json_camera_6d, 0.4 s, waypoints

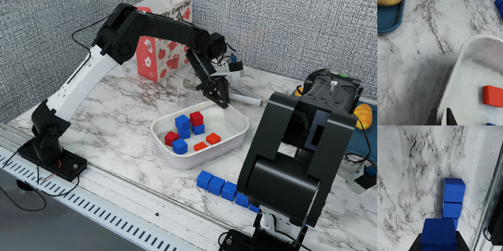R 247 130 703, 2 77 64, -46 57 -68, 30. L 112 -67 1008, 51 86 -5, -57 30 -77, 11. Camera 658, 0 -77 -64
{"right": {"position": [0.247, 0.130, 0.703], "rotation": [0.890, 0.273, -0.365, -0.455, 0.574, -0.680], "gripper": 0.030}, "left": {"position": [0.112, -0.067, 1.008], "rotation": [0.645, -0.422, -0.637, -0.566, 0.296, -0.769], "gripper": 0.011}}

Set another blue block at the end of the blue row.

{"right": {"position": [0.254, 0.157, 0.703], "rotation": [0.865, 0.283, -0.414, -0.500, 0.559, -0.662], "gripper": 0.015}, "left": {"position": [0.113, -0.067, 1.008], "rotation": [0.644, -0.426, -0.635, -0.564, 0.297, -0.771], "gripper": 0.002}}
